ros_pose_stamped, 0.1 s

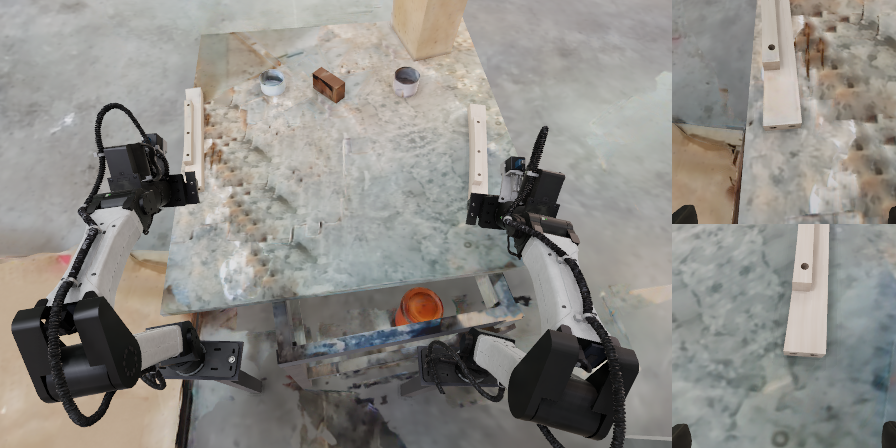R 320 -354 147, 67 -3 -75, -7 -100 -2, 94. L 348 362 158, 68 8 -73, 11 -99 0, 94. Camera -110 -8 850, 47 0 -88, 2 -100 1
right_pose: {position: {x: 0.3198, y: -0.3539, z: 0.1468}, orientation: {x: 0.934, y: -0.035, z: 0.357, w: 0.005}}
right_gripper: {position: 0.0940}
left_pose: {position: {x: 0.3483, y: 0.3621, z: 0.1583}, orientation: {x: -0.928, y: -0.051, z: -0.368, w: 0.021}}
left_gripper: {position: 0.0940}

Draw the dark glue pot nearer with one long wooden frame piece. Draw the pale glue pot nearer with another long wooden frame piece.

right_pose: {position: {x: 0.3414, y: -0.3645, z: 0.1388}, orientation: {x: 0.902, y: -0.051, z: 0.429, w: 0.021}}
left_pose: {position: {x: 0.3769, y: 0.3674, z: 0.1395}, orientation: {x: -0.901, y: -0.071, z: -0.427, w: 0.034}}
